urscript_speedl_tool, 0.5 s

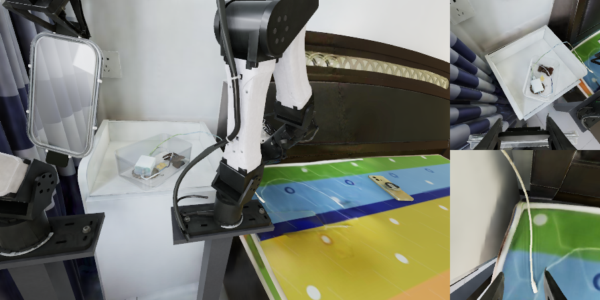R 142 318 573, -29 82 49, 86 1 50, 39. L -269 12 412, 17 70 69, 97 0 -24, 45. Camera 440, 6 45 89, 99 -14 0

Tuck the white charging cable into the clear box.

speedl(in_tool([-0.041, 0.020, 0.039, 0.02, 0.07, -0.04]), a=5) # right
rq_move(148) # right
speedl(in_tool([0.000, 0.000, 0.000, 0.00, 0.00, 0.00]), a=5) # left
rq_move(180) # left
